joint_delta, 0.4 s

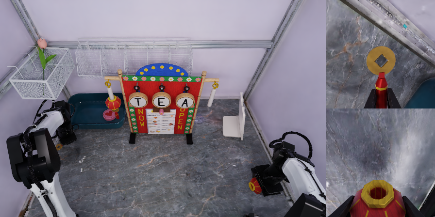R joints -30 74 45 -60 0 52, 168 -406 68, 2 0 -100, -99 -11 -2, 60. L joints 16 122 93 -53 -16 -107, 409 471 54, 7 30 -95, 82 53 22, 15. Camera -57 18 817, 66 -4 -75, -3 -100 2

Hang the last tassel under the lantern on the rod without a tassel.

R500500500500500500487 L499503500495495500485
